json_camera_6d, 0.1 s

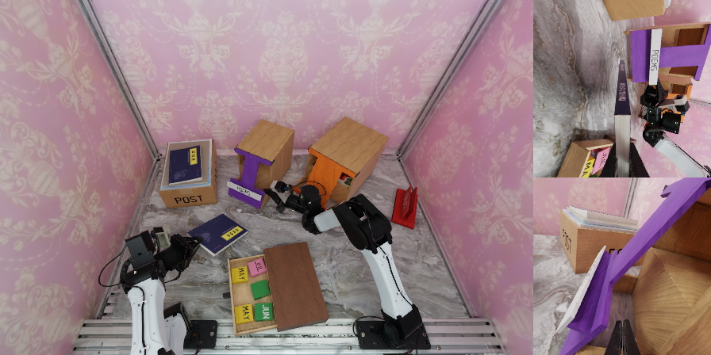R 0 53 995, -87 -34 35, 46 -82 35, 0. L -214 200 808, 52 -22 83, 30 -85 -42, 11. Camera 885, 0 -63 -77
{"right": {"position": [0.000, 0.053, 0.995], "rotation": [-0.168, -0.466, -0.869, 0.461, -0.816, 0.348], "gripper": 0.000}, "left": {"position": [-0.214, 0.200, 0.808], "rotation": [-0.801, -0.468, 0.374, 0.304, -0.855, -0.420], "gripper": 0.011}}

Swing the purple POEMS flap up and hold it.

{"right": {"position": [-0.013, 0.057, 1.005], "rotation": [-0.185, -0.486, -0.854, 0.463, -0.810, 0.361], "gripper": 0.000}, "left": {"position": [-0.206, 0.195, 0.799], "rotation": [-0.779, -0.474, 0.410, 0.271, -0.844, -0.462], "gripper": 0.000}}
